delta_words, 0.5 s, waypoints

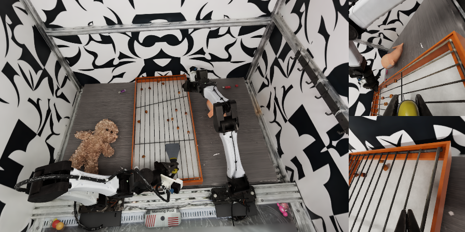R 47 899 836, -60 56 57, 79 50 34, 0. L -5 831 293, 79 31 53, 1 85 -52, 20. Camera 980, -1 83 56, 100 1 0

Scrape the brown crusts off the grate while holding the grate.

R right 5 down 23 near 5 tipnear 4 cw 1 tipright 2 open 1 L left 7 down 10 away 112 cw 6 close 20
